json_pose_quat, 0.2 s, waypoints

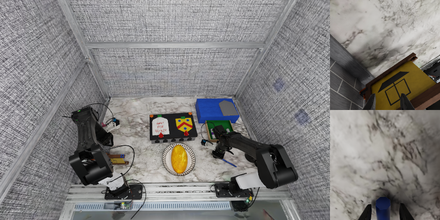R 201 -255 20, 3 1 -100, 85 -53 2, 35. L 209 384 183, -8 -19 -98, -53 -82 21, 31. Camera -133 81 889, 63 -1 -77, -1 -100 0
{"right": {"position": [0.201, -0.255, 0.020], "rotation": [0.004, 0.873, 0.487, 0.014], "gripper": 0.035}, "left": {"position": [0.209, 0.384, 0.183], "rotation": [0.105, 0.955, -0.278, -0.012], "gripper": 0.031}}

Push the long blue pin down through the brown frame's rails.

{"right": {"position": [0.197, -0.256, 0.016], "rotation": [0.003, 0.874, 0.487, 0.005], "gripper": 0.036}, "left": {"rotation": [0.106, 0.955, -0.278, -0.012], "gripper": 0.030}}
